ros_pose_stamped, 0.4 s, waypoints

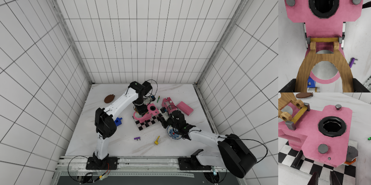R 289 -91 106, 61 61 -50, 70 -71 -2, 19. L 304 52 185, 3 -7 -100, -89 -45 0, 79. Camera -119 57 882, 64 1 -76, 0 -100 0
right_pose: {position: {x: 0.2894, y: -0.0911, z: 0.1057}, orientation: {x: -0.804, y: -0.325, z: -0.458, w: 0.197}}
right_gripper: {position: 0.0190}
left_pose: {position: {x: 0.3035, y: 0.0515, z: 0.1854}, orientation: {x: 0.851, y: -0.523, z: 0.033, w: 0.022}}
left_gripper: {position: 0.0787}

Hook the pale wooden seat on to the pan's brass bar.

right_pose: {position: {x: 0.2893, y: -0.0911, z: 0.1058}, orientation: {x: -0.803, y: -0.325, z: -0.458, w: 0.197}}
right_gripper: {position: 0.0200}
left_pose: {position: {x: 0.3046, y: 0.0510, z: 0.1864}, orientation: {x: 0.852, y: -0.522, z: 0.035, w: 0.022}}
left_gripper: {position: 0.0376}
